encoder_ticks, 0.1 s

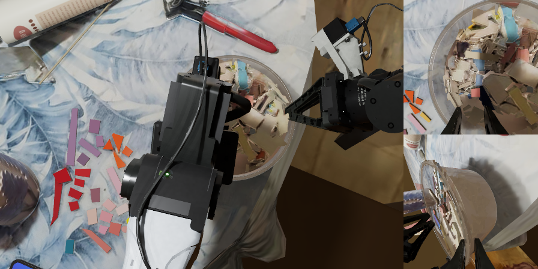R joints 74 66 23 -3 23 111, 146 -137 75, 56 52 -65, -47 -45 -76, 13. L joints -62 116 94 -46 0 -5, 222 -21 90, 17 -33 -93, -85 -53 3, 28. Camera 136 70 807, 12 -13 -98, -76 -66 0
2884,2794,2314,2017,2309,3307,13,1340,3370,3113,1529,2046,1992,28

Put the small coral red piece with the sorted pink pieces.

2884,2794,2314,2017,2309,3307,9,1330,3391,3157,1544,2028,1989,28
